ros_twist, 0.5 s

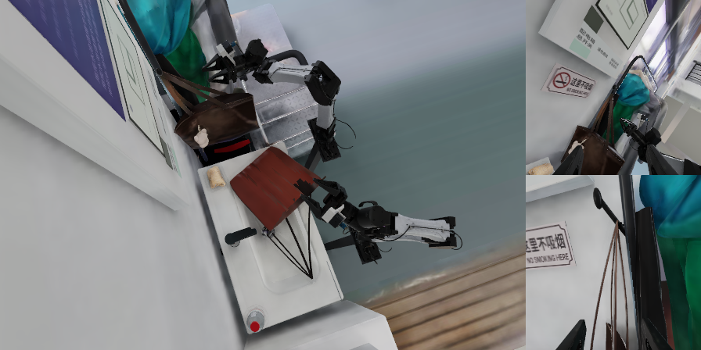R 415 -480 361, 97 17 16, 19 -97 -13, 51. L 238 53 496, 65 -70 28, -72 -45 53, 58. Camera 431 208 1438, -8 -24 -97, -95 31 0

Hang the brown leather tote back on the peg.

right_twist: {linear: {x: -0.012, y: -0.002, z: 0.001}, angular: {x: 0.00, y: 0.00, z: 0.00}}
right_gripper: {position: 0.052}
left_twist: {linear: {x: 0.001, y: 0.002, z: 0.000}, angular: {x: 0.00, y: 0.00, z: 0.01}}
left_gripper: {position: 0.058}
